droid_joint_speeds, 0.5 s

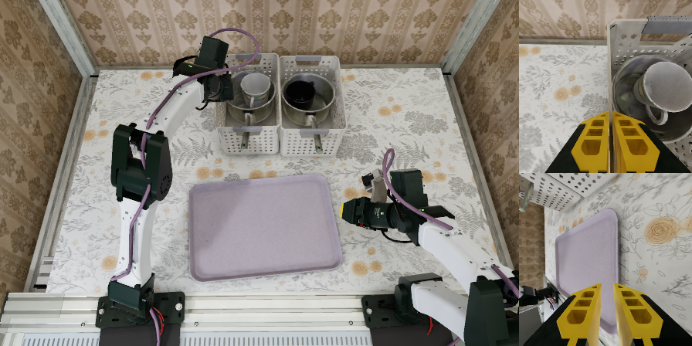R joints 4 61 23 -20 -35 21, 216 -180 66, 34 63 -70, 7 -76 -64, 15. L joints -22 129 116 -42 -7 -18, 552 144 124, 57 -6 -82, 0 -100 7, 3. Camera -161 28 956, 48 0 -88, 0 -100 0

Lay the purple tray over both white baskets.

[0.04, 0.14, -0.11, 0.27, 0.02, 0.04, 0.79, 0.00, 0.00, 0.08, -0.08, 0.01, 0.00, 0.72]
